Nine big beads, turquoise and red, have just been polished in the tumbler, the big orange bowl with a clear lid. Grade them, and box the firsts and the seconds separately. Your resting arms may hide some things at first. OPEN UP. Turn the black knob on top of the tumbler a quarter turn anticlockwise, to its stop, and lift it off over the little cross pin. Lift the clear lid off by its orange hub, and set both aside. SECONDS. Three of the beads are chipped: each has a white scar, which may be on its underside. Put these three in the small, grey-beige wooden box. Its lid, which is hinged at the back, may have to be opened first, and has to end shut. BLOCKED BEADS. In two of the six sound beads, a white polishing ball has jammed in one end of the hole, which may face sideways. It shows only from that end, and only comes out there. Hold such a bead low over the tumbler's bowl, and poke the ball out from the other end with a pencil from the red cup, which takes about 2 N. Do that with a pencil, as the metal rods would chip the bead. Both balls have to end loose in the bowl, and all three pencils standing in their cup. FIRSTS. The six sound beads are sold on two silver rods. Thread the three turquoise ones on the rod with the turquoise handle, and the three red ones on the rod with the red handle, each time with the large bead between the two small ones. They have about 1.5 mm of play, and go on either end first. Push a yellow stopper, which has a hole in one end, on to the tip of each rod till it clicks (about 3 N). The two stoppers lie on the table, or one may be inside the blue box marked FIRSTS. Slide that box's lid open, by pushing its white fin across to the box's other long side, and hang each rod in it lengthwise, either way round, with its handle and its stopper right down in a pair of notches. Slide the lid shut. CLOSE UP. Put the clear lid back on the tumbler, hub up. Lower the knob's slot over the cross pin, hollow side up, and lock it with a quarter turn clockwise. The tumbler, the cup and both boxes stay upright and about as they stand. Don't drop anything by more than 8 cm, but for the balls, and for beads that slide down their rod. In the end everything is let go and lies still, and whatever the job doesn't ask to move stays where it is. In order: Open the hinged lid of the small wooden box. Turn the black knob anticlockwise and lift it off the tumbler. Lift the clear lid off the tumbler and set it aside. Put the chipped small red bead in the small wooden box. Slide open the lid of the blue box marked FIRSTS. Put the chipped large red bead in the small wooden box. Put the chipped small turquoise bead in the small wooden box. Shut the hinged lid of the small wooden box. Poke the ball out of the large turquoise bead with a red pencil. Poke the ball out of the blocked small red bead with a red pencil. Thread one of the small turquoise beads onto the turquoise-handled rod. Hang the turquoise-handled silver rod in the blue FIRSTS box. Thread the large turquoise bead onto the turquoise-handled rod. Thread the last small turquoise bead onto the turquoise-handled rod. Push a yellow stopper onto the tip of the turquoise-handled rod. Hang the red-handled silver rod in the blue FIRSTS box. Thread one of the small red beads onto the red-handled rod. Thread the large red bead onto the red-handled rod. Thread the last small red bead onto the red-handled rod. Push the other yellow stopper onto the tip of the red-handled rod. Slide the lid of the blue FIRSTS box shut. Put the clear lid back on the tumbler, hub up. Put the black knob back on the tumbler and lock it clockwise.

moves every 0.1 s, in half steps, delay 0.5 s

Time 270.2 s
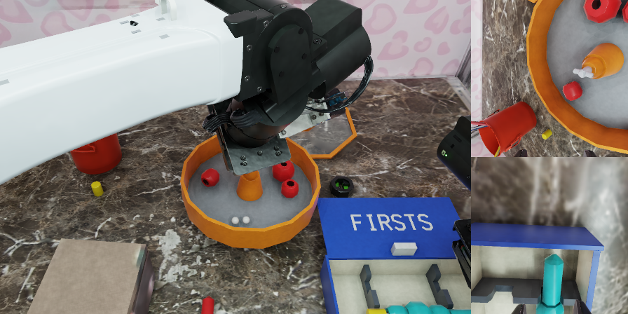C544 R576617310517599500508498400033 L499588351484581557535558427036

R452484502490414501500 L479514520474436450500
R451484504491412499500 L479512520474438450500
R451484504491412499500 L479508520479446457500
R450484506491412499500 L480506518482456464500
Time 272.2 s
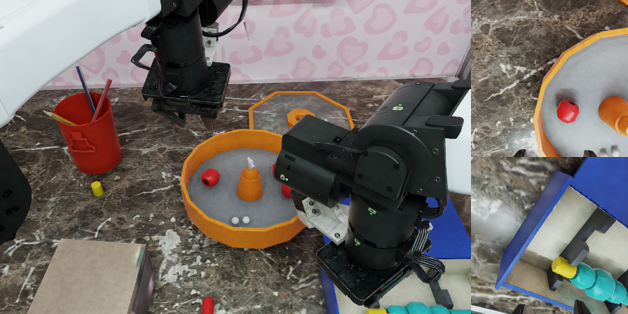C544 R538612311512599506580487559033 L485594365506596526598499481036

R491492507
R493494505
R496498502
hold
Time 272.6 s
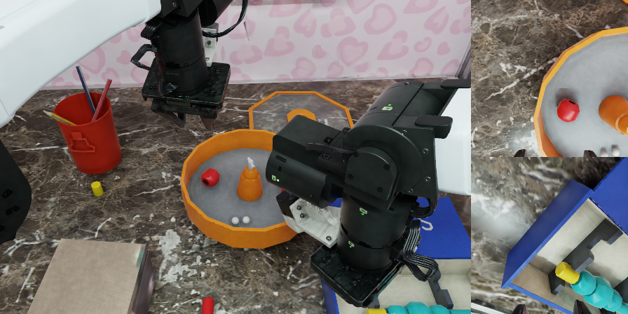C544 R536612311512599506575487565033 L485594365506597526598499481036

hold
hold
R483500502498466499500
R464500502495430497500
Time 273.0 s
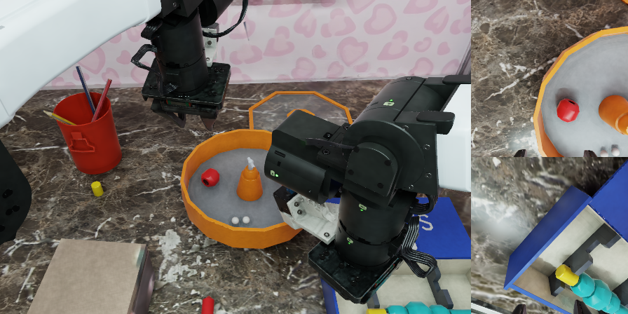C544 R535611311510599507574488566033 L485594365506597526598499481036

R451502501493412496500
R446502501493406496500
R449504500493408496500
R451504501493408496500
R451504501493408496500
R449506500493408496500
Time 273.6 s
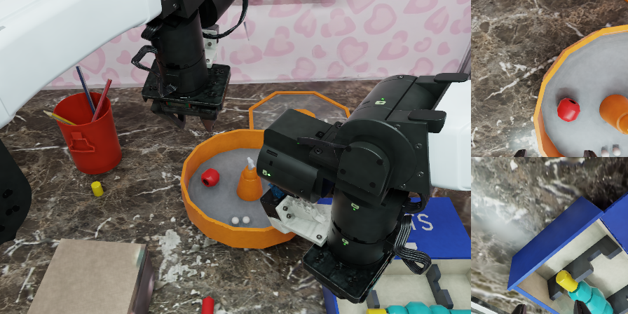C544 R531611312509599508557488581033 L485594364505597525598499481036

R448506497493408496500
R448506497494408494500
R449508496494408494500
R449508496494408494500
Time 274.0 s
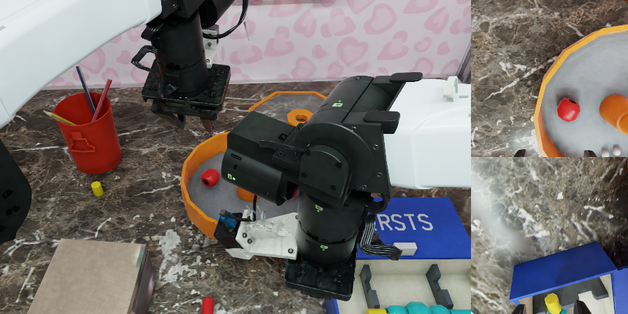C544 R524611313508599509521489597033 L485594364505597525598499481036

R452510495494408494500
R450510494494406494500
R450512494494406494500
R450512494494406494500
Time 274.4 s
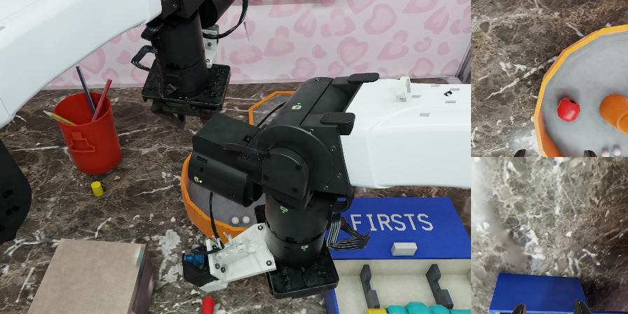C544 R515612313506599510477492597033 L485594364505597525598499481036

R450514494494406494500
R451514492493408491500
R451516492493408491500
R454516492493410491500
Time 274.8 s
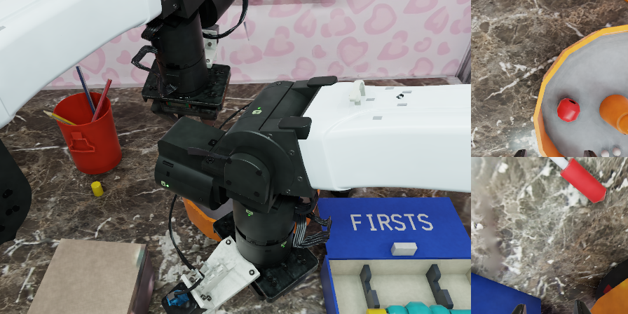C544 R507613314504599511437494578033 L485594364505597525598499481036

R463516492495428493500
R468514491494444494500
R483512490496464495500
R494510490496478495500
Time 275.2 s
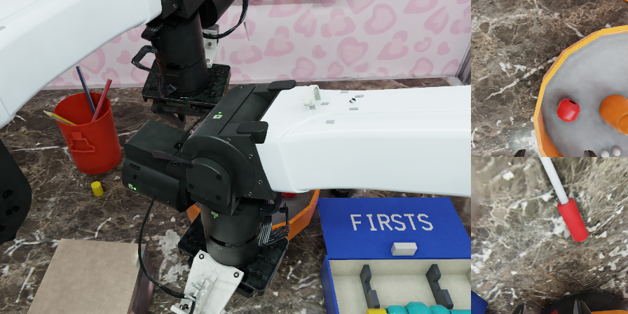C544 R498614314501599511410496543033 L485594364505597525598499481036

R503508490494488494500
R505508491493494496500
R505508491493498496500
R508510491494498494500
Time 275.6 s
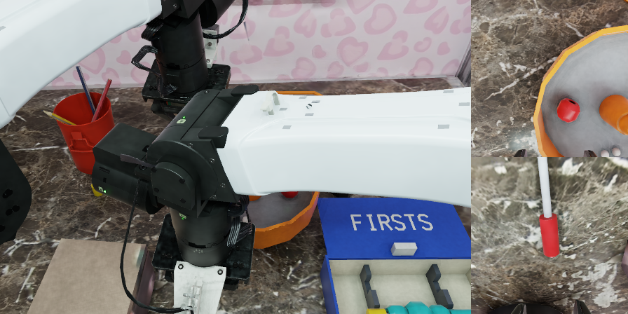C544 R491615314499599511401498510033 L485594364505597525598499481036

R508510491496500495500
R509508493
R506502494
R505502496
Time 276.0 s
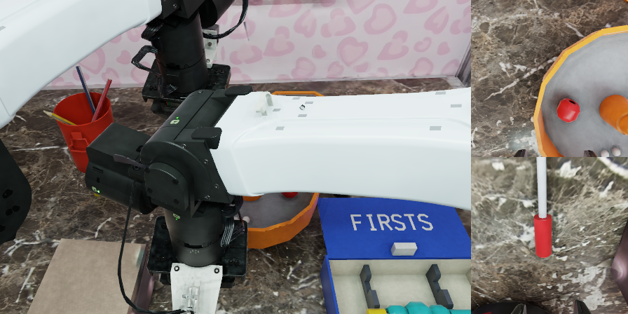C544 R490615314498599511400498504033 L485594364505597525598499481036

R505502496
R504502498
hold
hold
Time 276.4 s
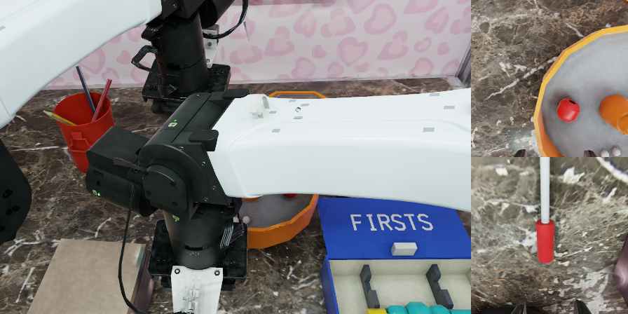C544 R490616314499600510400499503033 L485594364505597525598499481036

hold
hold
hold
hold
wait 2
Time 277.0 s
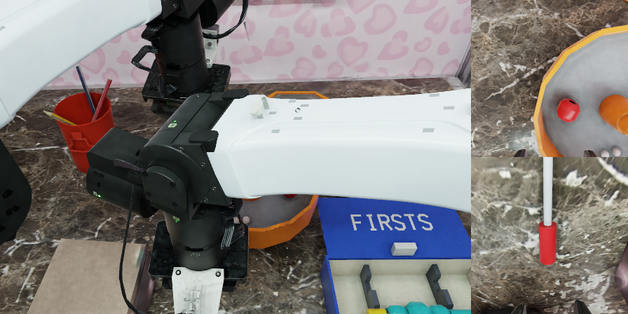C544 R491616313500600509400500503033 L485594364505597525598499481036

R495522504
R490544508502500504500
R490542508
R489546510
R488544512502498504500
R491546511
